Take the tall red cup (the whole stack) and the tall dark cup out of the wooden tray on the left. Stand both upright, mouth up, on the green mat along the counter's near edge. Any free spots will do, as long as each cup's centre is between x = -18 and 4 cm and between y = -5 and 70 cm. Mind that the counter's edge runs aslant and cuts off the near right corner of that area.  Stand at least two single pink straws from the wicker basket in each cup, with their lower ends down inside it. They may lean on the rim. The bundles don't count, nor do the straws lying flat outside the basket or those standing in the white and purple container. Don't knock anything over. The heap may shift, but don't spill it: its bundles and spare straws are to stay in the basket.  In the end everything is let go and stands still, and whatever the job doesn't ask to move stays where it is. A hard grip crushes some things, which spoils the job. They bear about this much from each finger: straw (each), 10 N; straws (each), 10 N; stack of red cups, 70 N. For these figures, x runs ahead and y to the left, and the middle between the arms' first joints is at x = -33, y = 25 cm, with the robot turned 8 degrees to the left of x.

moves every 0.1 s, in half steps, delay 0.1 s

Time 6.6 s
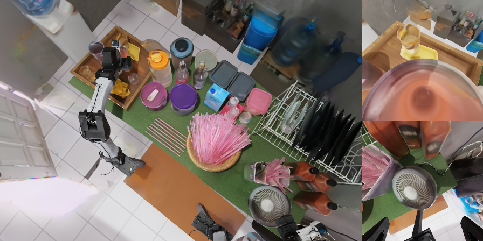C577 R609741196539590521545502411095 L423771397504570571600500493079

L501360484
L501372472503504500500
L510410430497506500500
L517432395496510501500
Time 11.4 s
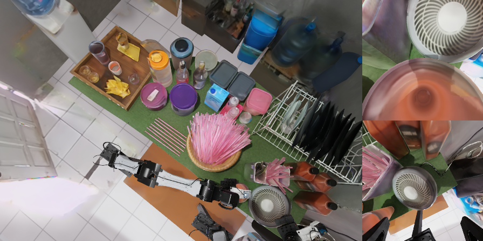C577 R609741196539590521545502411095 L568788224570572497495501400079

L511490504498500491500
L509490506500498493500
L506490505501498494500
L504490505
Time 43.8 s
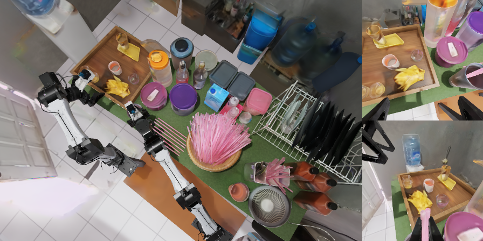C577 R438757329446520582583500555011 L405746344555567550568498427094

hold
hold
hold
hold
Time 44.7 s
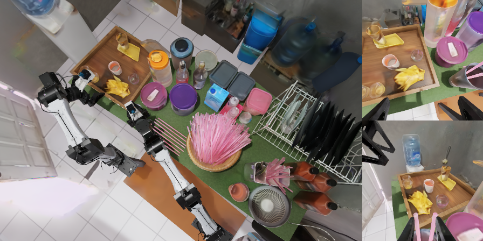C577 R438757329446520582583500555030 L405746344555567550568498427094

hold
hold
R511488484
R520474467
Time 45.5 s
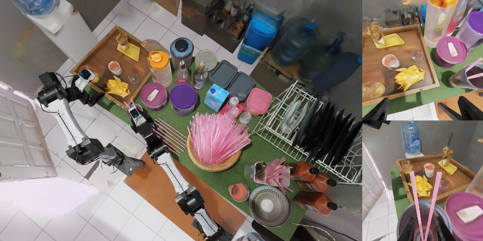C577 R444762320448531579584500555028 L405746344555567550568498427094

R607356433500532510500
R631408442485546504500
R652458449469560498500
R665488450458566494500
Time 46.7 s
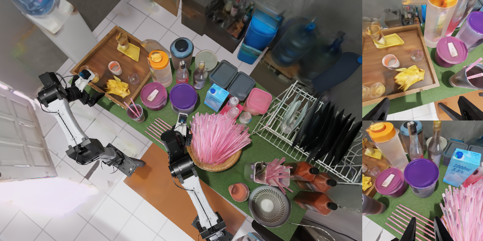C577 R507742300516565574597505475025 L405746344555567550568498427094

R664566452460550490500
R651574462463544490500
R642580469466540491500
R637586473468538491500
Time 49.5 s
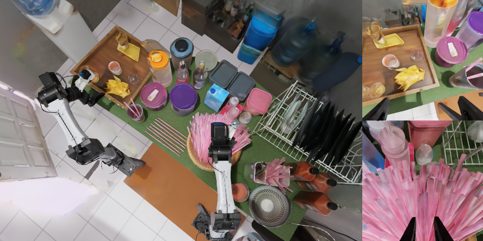C577 R558772292545581538577487438025 L405746344555567550568498427094

R500506503
R500506503
R500506503
R502508503
R502512503
R502512503
R502512503500498500500
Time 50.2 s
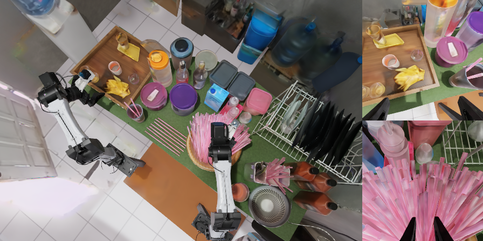C577 R558773292545581537577486438025 L405746344555567550568498427094

R504514505
R503514508
R503514508
R503512508
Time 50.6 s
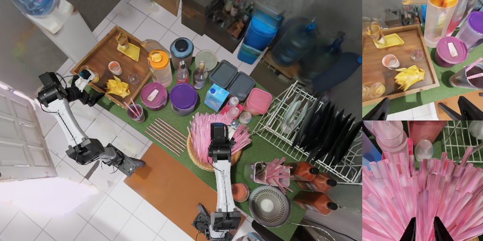C577 R558775292545582536577485438025 L405746344555567550568498427094

R503514508
R503512508
R503510510
R504510509
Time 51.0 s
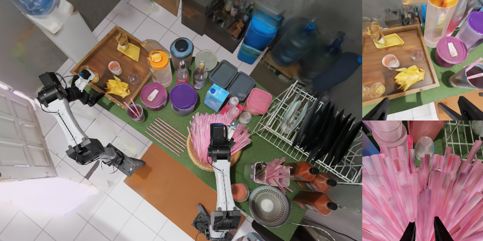C577 R558779292545582536577484439025 L405746344555567550568498427094

R503506508
R503502508
R503498508
R503498508
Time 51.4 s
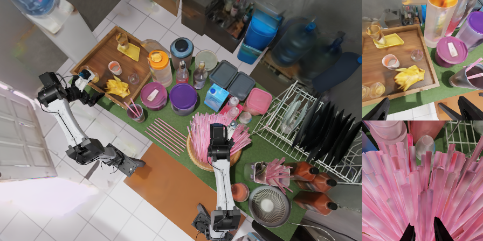C577 R558780292545582536577485439025 L405746344555567550568498427094

R503496508
R503496508
R503498508
R502498506
R501498504
hold
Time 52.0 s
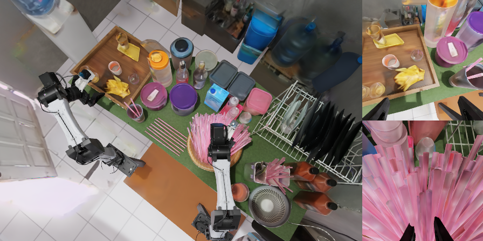C577 R559780293545581537577485438025 L405746344555567550568498427094

hold
hold
hold
hold
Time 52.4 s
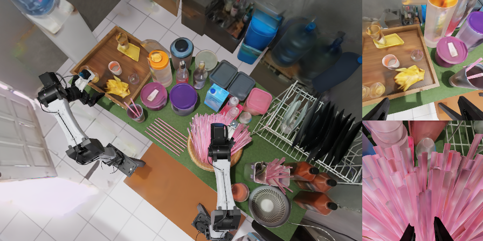C577 R559779293545581537577486438025 L405746344555567550568498427094

hold
hold
hold
R499498498500500500489
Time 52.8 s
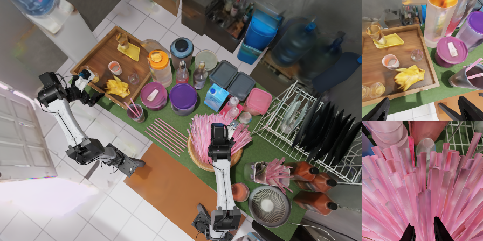C577 R559779293545581538577486438025 L405746344555567550568498427094

R499498498500500500489
R500498497499500498494
R502498496
R502498496
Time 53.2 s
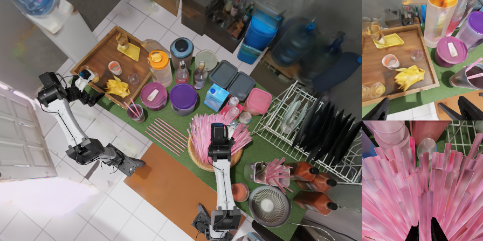C577 R558780293544581538578487438017 L405746344555567550568498427094

R502498496
R501490494500502497500
R501482494503502498500
R508470504
R512458513505500496500
R519444526505500494500
R523440538507500492500
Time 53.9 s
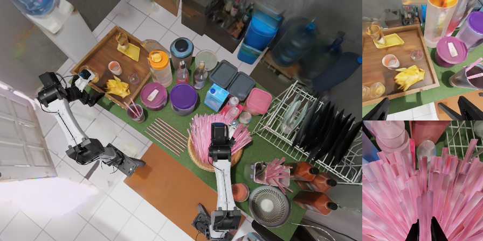C577 R559776294544581539578488438017 L405746344555567550568498427094

R526448541501500492500
R523464538497498492500
R518466527494498492500
R510460517496498491500
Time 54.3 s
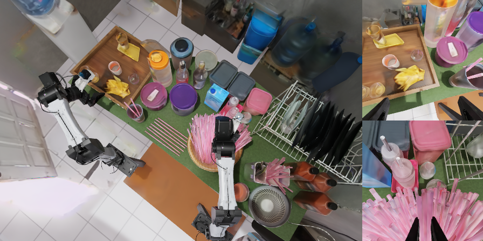C577 R562765302546577544578490438017 L405746344555567550568498427094

R504458509497500492500
R502460506497500492500
R500482503494500495500
R500504500492500496500
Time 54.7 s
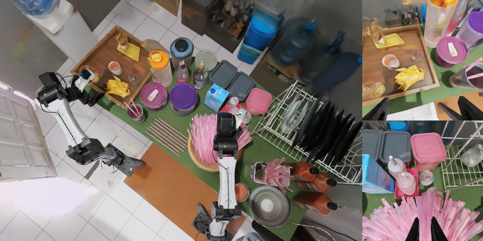C577 R563755304548574547577490437017 L405746344555567550568498427094

R499518498490500497500
R498520501492500496500
R500518503495500496500
R501516504
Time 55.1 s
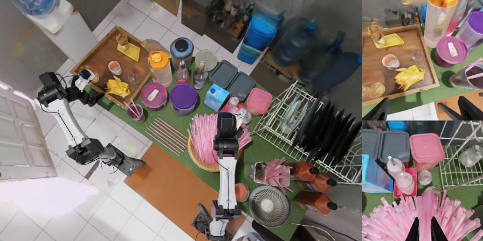C577 R564755303548575545577488437016 L405746344555567550568498427094

R499514506
R499512506
R498506504
hold
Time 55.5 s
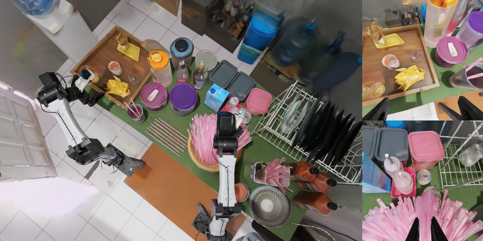C577 R564758303549576543577485437016 L405746344555567550568498427094

R497492500
R497492500
R497494500
R497494500
R500494500
R500494500
R500494500
R500494500
R500494500
R492470493506498495500
R485444484511498492500
R473402470519496486500
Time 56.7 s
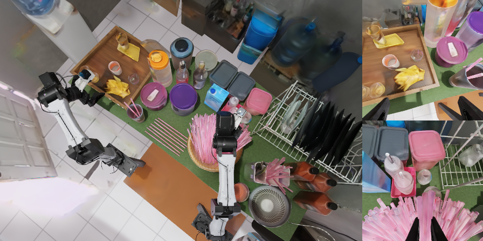C577 R563758303550575543577485438016 L405746344555567550568498427094

R464364459530496480500
R467344442536496478500
R474342432538496477500
R491358412538496477500
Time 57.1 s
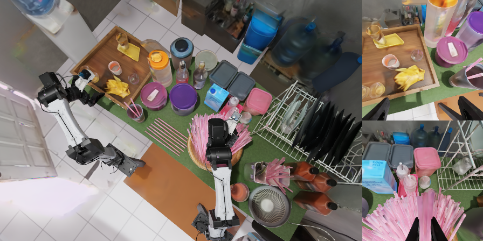C577 R555738296554563556579486440016 L405746344555567550568498427094

R503374398537494480500
R519394378535492484500
R529398371538490487500
R534408365536488491500
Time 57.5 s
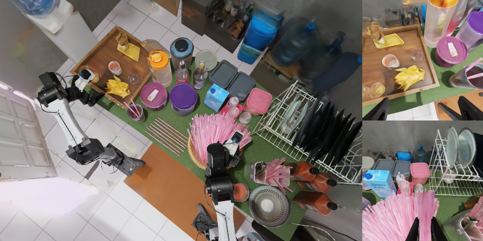C577 R556722275556548568581489442016 L405746344555567550568498427094

R537418365535486494500
R539440378531484494500
R535460389526482495500
R529484411519482496500
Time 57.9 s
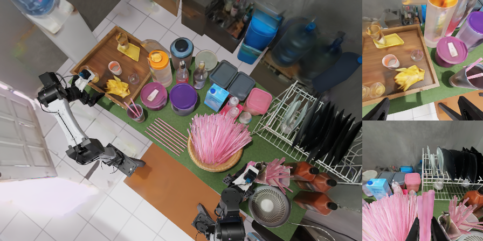C577 R565711250555533577582496443016 L405746344555567550568498427094

R525500429515480496500
R521514447510480497500
R517518455509478498500
R505512474509476498500
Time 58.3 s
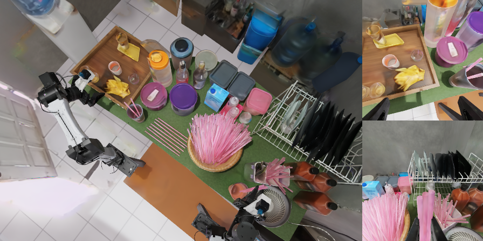C577 R573713233556526578581499442016 L405746344555567550568498427094

R498510487509476498500
R484498505509476498500
R479490516507478500500
R482484519506482498500
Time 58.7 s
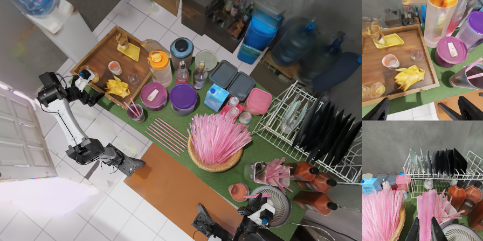C577 R574716230553525581584499445016 L405746344555567550568498427094

R486486515506486498500
R490486513506490498500
R491486512504492499500
R496490508504494499500
